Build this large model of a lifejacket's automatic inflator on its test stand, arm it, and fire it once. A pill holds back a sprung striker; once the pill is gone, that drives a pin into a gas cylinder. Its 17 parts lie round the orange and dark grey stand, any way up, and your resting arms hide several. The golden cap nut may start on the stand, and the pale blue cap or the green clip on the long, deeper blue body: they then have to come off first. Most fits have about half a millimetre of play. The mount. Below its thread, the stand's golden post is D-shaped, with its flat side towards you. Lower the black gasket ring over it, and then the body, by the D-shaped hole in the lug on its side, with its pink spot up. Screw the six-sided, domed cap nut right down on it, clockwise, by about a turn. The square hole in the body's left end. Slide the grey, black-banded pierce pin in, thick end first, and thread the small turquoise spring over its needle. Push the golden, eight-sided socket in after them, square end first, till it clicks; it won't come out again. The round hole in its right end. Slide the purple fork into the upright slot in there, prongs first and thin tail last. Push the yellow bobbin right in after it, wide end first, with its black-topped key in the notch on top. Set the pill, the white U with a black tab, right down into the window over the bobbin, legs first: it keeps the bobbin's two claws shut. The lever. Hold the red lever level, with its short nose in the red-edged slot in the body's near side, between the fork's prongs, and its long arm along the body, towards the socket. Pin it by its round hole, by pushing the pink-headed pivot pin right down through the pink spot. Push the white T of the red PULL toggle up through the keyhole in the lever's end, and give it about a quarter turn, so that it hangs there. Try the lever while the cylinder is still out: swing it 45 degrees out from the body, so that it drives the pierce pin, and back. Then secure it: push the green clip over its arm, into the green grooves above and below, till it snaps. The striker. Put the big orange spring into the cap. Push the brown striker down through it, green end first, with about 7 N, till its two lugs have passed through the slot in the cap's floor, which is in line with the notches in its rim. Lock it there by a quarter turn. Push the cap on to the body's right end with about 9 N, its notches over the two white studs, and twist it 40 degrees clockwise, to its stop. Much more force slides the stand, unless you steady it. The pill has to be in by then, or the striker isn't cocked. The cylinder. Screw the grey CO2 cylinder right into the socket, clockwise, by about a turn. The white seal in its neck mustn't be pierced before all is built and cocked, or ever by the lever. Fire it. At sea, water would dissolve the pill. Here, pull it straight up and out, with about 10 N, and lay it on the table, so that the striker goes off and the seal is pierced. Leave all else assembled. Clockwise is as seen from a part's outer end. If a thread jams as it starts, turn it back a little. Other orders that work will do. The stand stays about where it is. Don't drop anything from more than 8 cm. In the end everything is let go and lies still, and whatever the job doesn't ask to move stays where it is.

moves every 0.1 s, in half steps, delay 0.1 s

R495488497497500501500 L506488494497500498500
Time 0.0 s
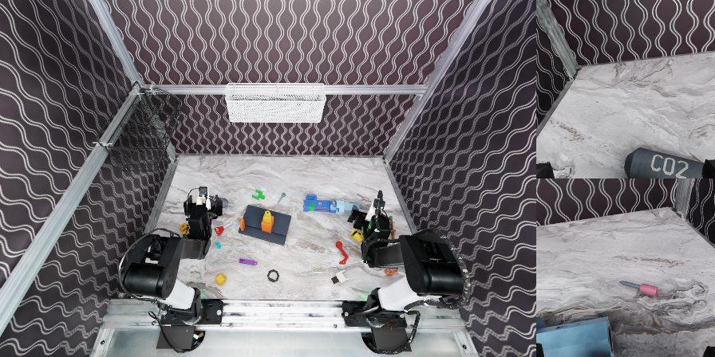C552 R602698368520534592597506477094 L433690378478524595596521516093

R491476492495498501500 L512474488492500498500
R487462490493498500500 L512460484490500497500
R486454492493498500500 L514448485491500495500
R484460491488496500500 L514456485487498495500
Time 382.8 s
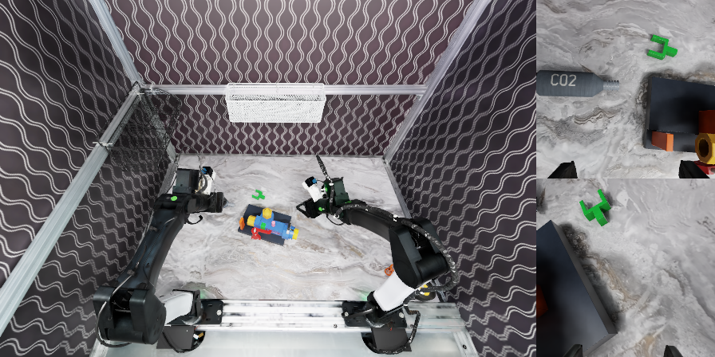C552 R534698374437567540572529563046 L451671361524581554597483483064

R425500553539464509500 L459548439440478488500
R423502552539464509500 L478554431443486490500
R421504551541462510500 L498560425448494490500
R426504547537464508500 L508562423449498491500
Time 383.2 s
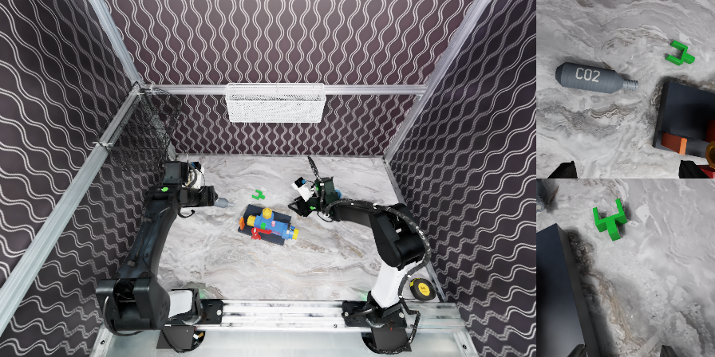C552 R524703382430561538560522577043 L444670363521583552598480492064

R425510544535464507494 L509560426451498492500
R430508540535466507494 L508560428453498493500
R432506537533468508500 L507558430453498493500
R445504526526472506500 L506554434457498494500
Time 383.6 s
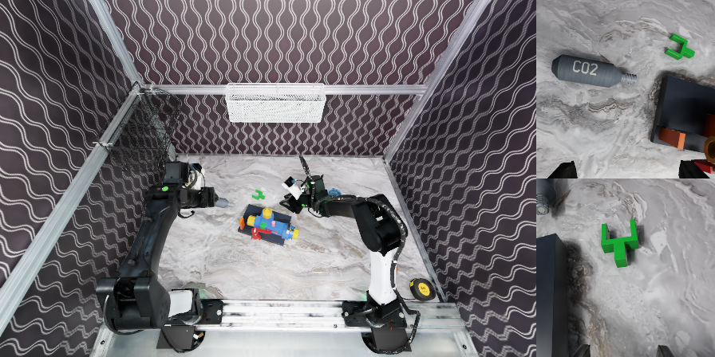C552 R514708388424555534548513587039 L445672361522585548597478493064

R454500519522476506500 L504542438463498497500
R459498518522478506500 L503532444470500496500
R462500517519480507500 L502526450475500499500
R465502512516482505500 L501522459479500500500
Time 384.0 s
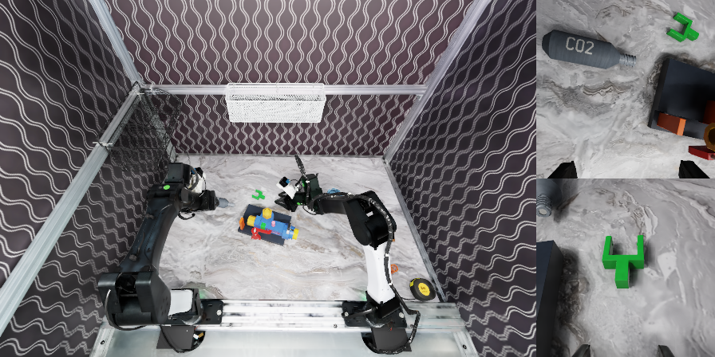C552 R510710391421552531540507591039 L445675358524588540597476496064

R469502510513484505500 L500518468484500500500
R470500508511486504500 L501514475488500500500
R470502508511486504500 L498510483491500499500
R473504507511486504500 L499508490
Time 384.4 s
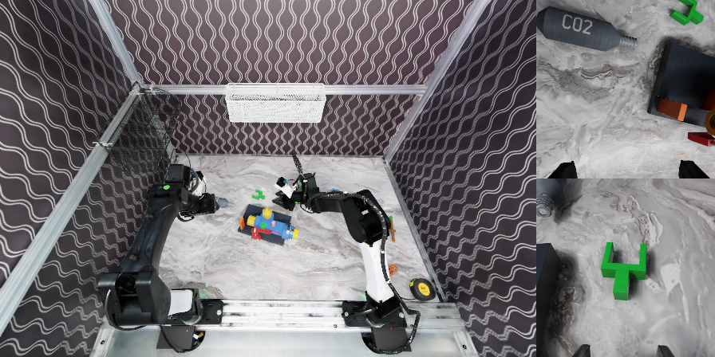C552 R507711393419551530536504593039 L446676354524591535597475497064

R476502505510488503500 L499506495
R480500502508490502500
R484496500507492504500
R484496500507492504500
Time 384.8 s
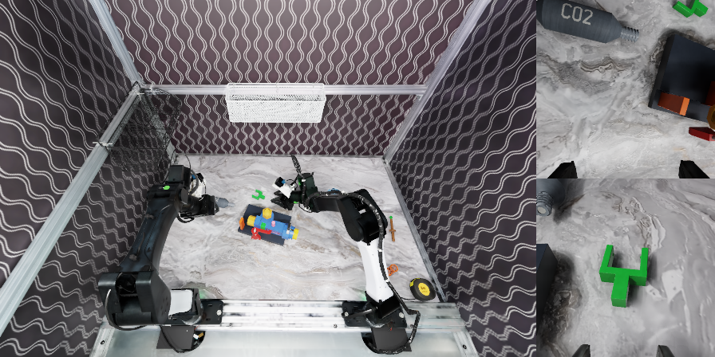C552 R506712394418550529534502594039 L445677353524591533597475498064

R485498498505492503500
R485498498505494503500
R488498497503494502500
R491498499
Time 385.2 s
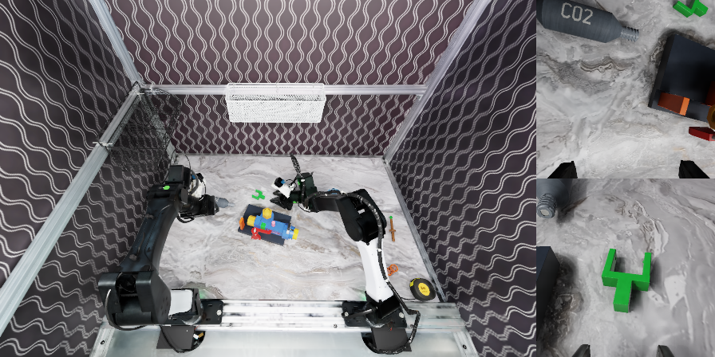C552 R504712393417549527532501595039 L445677353524591533597475498064

R496498502
hold
hold
hold
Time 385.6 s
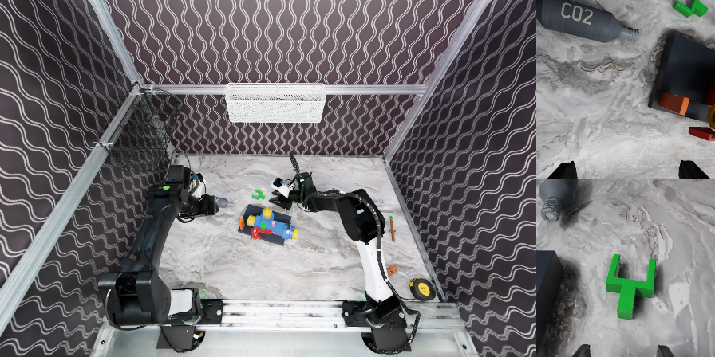C552 R504711393416548527530500595039 L445677353524591533597475498064

hold
R486510508
R472518512
R470518512
R470520508
R476514509497502501500
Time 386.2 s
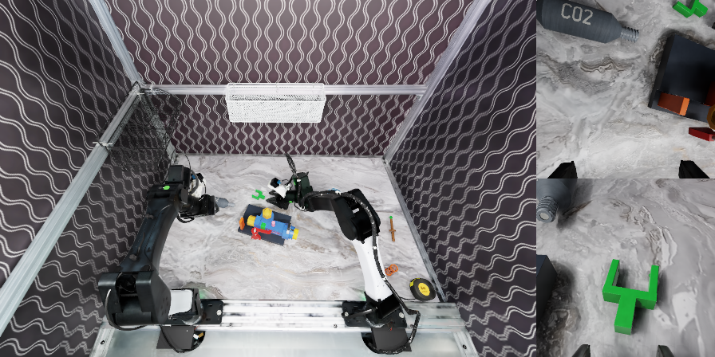C552 R499714394416548525528499596039 L445677353524591534597475498064

R480510514
R485510514497506501500
R489508510498506499500
R488508509498506499500
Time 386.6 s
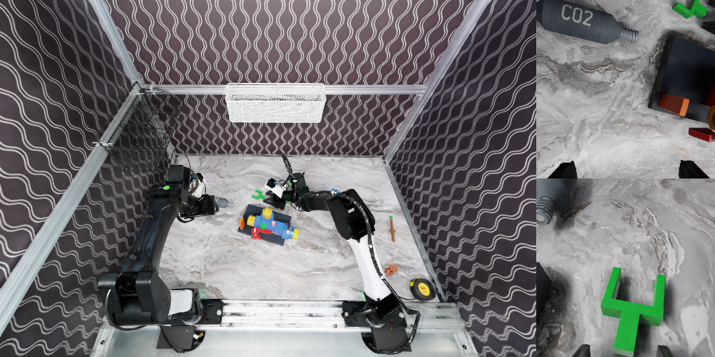C552 R496716396415547524527500596039 L445677353524591534597475498064

R488508509498506499500
R487508511498508499500
R488508512498508499500
R492506509498508499500
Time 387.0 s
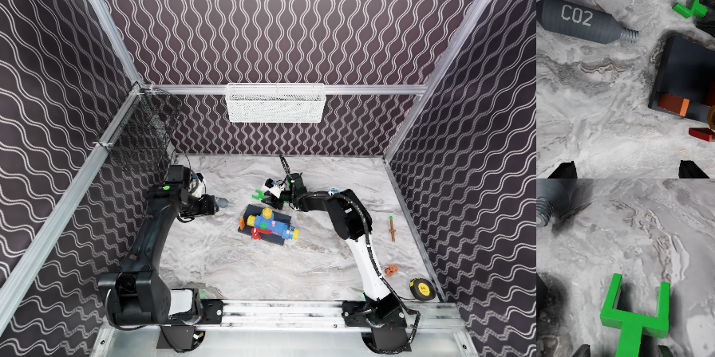C552 R494717396415547524527499596039 L445677353524591534597475498064

R497504510498508499500
R502504508498506499500
R502502508497506498500
R502502508497506498500
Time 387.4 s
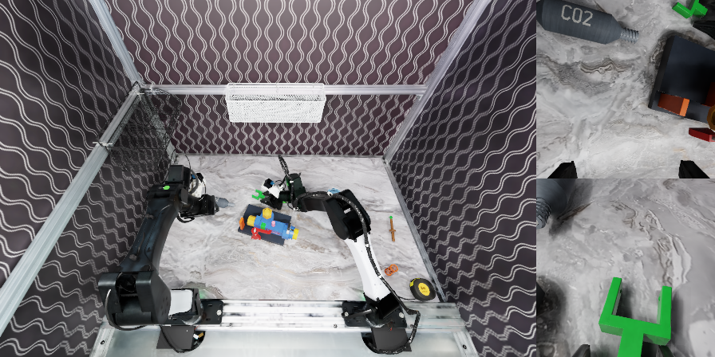C552 R493717397415547524527499596039 L445677353524591534597475498064

R503504506497506498500
R503506502497506498500
R503506502497504498500
R503506499
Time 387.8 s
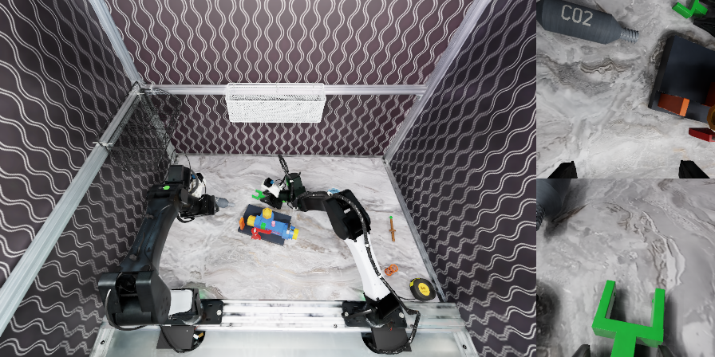C552 R493716398416547526529499596039 L445677353524591534597475498064

R502506497
R502506497
R500506496
R500504496
R500504496
R500504496
R500504496
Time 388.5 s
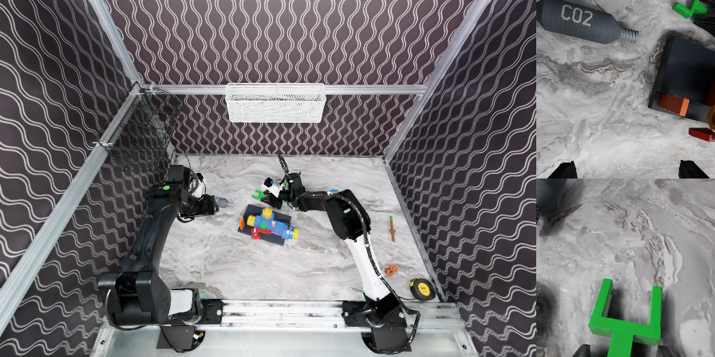C552 R493717398416547527530500595039 L445677353524591534597475498064

R499504497
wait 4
R501502498500500500461
R500502500500500500461
R502502501500500500484
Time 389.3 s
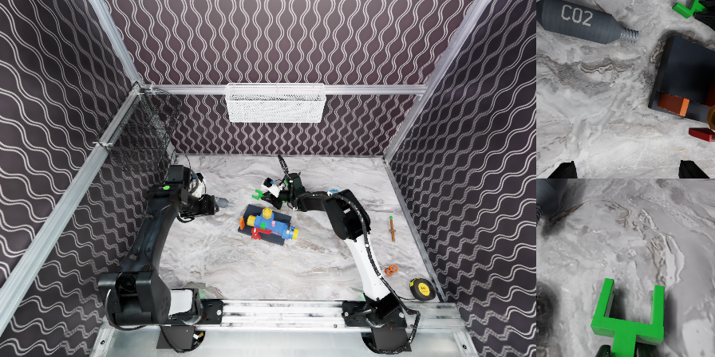C552 R493717398416547526530500595012 L445677353524591534597475498064

R500502500500500500489
R500502500500500500489
R502502501500500500489
R501462498
R502424497
R502380489498504503490
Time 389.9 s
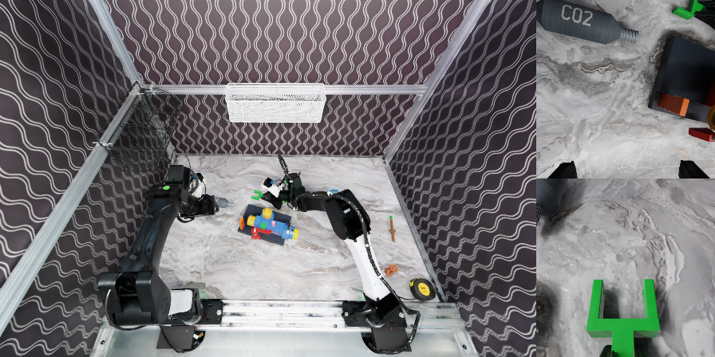C552 R493717397416548526530501595011 L445677353524591534597475498064

R500334484498506508490
R496342491503506511490
R494332483502510520490
R498340471496516523490
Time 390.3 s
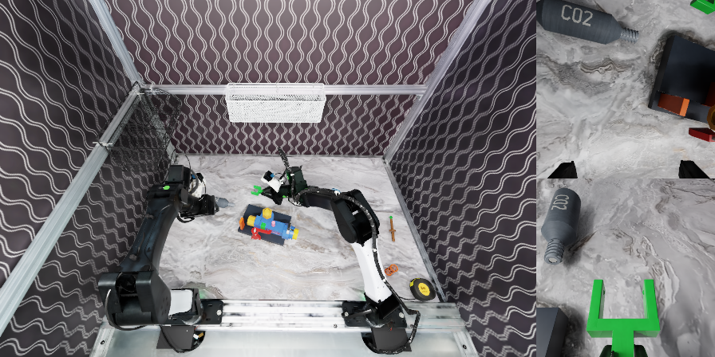C552 R493702395416547526532504595011 L445677353524591534597475498064

R501344452487524530490
R496326447487528539490
R494350466496522535490
R495354474498526538490
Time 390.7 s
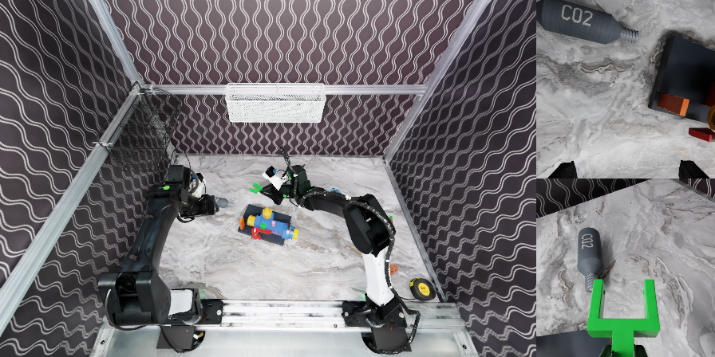C552 R493686385414541530540519590011 L445677353524591534597475498064

R498362471496530542490
R503368455492534546490
R497354450493536552490
R497346454495538555490
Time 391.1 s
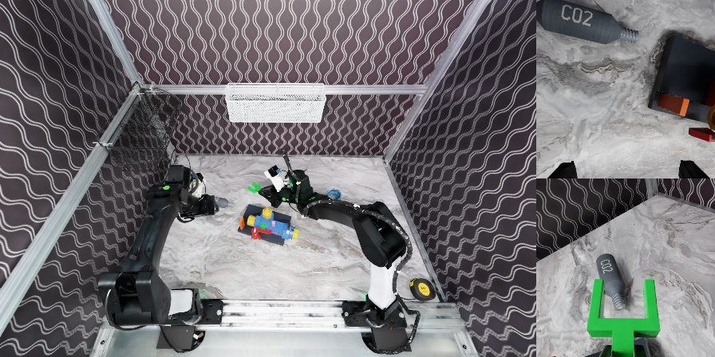C552 R492678377414534538549533580011 L445677353524591534597475498064

R502350457496540558490
R505364459494542557490
R511374458493542559490
R511382458493542559490
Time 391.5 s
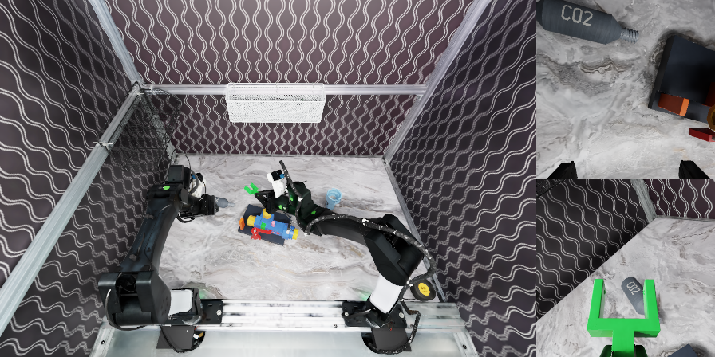C552 R490670367416523550554550568011 L445677353524591534597475498064

R515386458492544560490
R517392459492546560490
R522398459491546562490
R525406461491546562490
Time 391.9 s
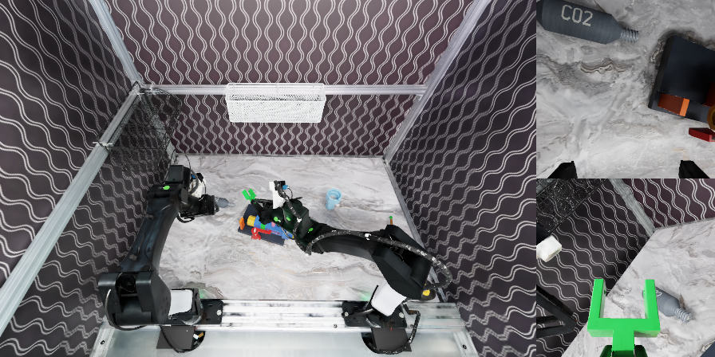C552 R488666356423515562555565553011 L445677353524591534597475498065

R528412463490546564490
R529422462490548564490
R530428460489548563490
R532440458488548565490
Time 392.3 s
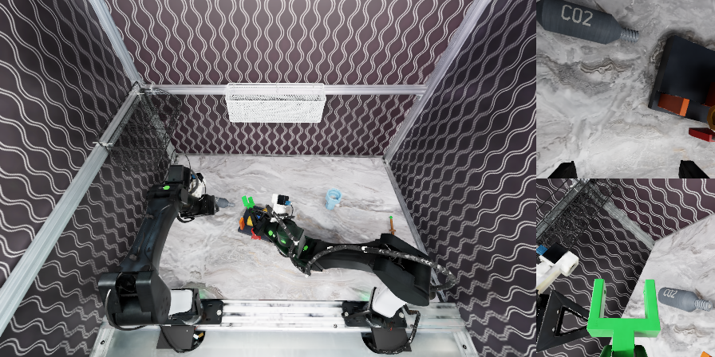C552 R487665346433507574549579537011 L445677353524591534597475498065

R532456461484548563490
R532480461483548560490
R531502463481548556490
R530520460479548555490
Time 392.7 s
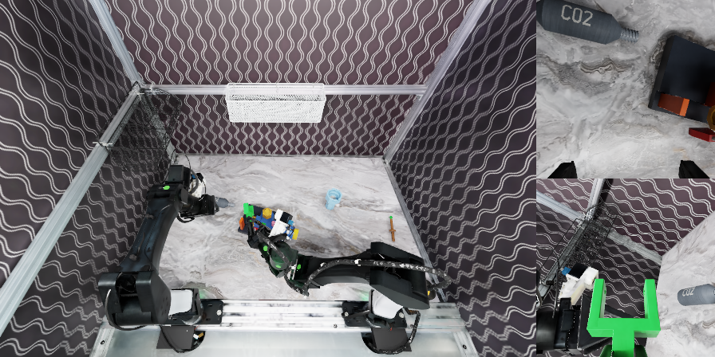C552 R487665335447500585535591523011 L445677353524591534597475498065

R530528460479546555490
R529510478485538545490
R526512483486534543490
R522518483488534544490
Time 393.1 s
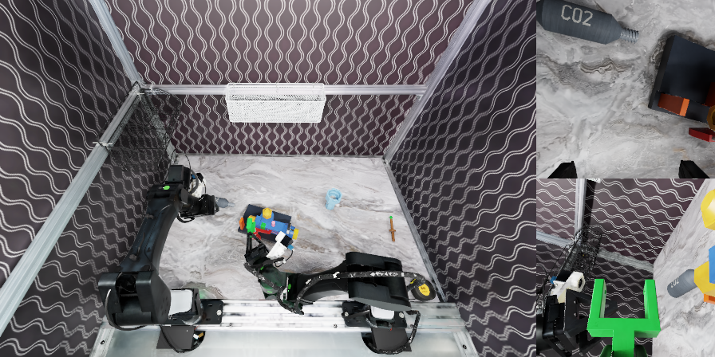C552 R488674327460500592523597510011 L445677353524591534597475498065

R514528476487532541490
R508544475490526536490
R509548480492522533490
R511554490492522530490
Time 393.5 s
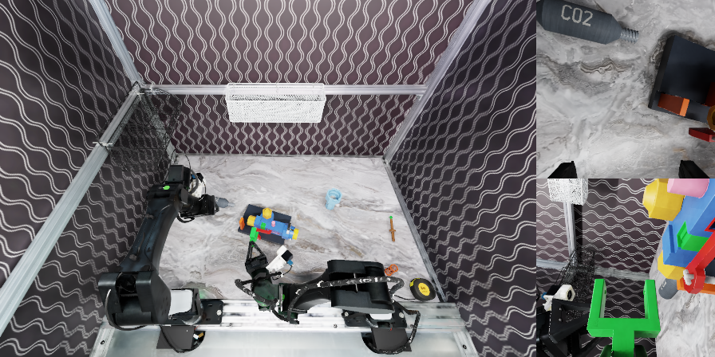C552 R488685323471501596512599503011 L445677353524591534597475498065

R509536493495518525490
R508524507496514523490
R509518517498512520490
R510520522500512516490
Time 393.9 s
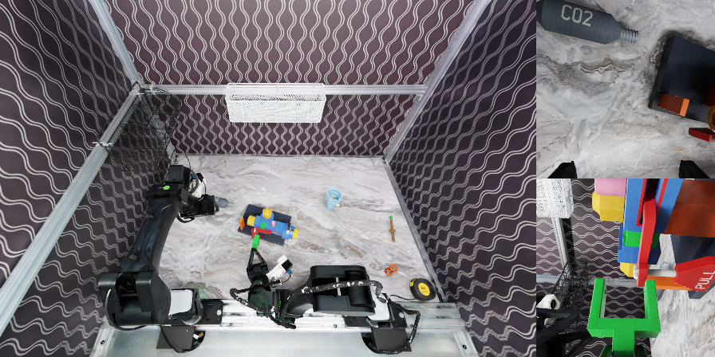C552 R489694322475502597505600499011 L445677353524591534597475498065

R508518521499510513490
R508504521500510512490
R509490524501508510490
R510484527501508510490
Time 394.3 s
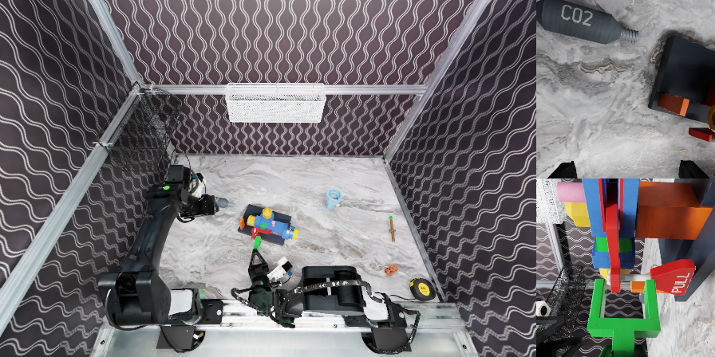C552 R490699323476502597502600499012 L445677353524591534597475498065

R511486529501506505490
R509490528
R507492527
R508492526
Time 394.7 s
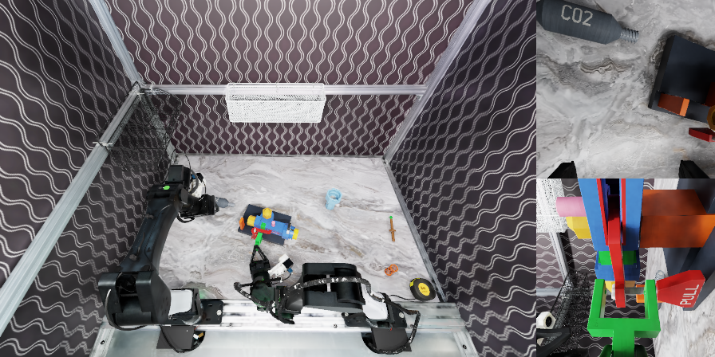C552 R491698326478501598498600499012 L445677353524591534597475498065

R508494521
R507494516
R506494510
R507494509
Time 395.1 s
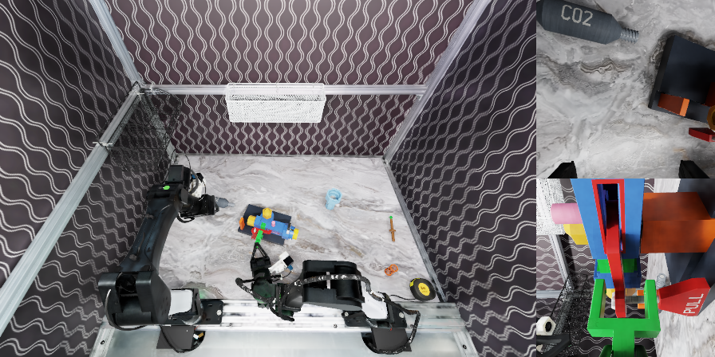C552 R491698328478501598498600498012 L445677353524591534597475498065

R507494509
R507494509
R505494508
R504494505
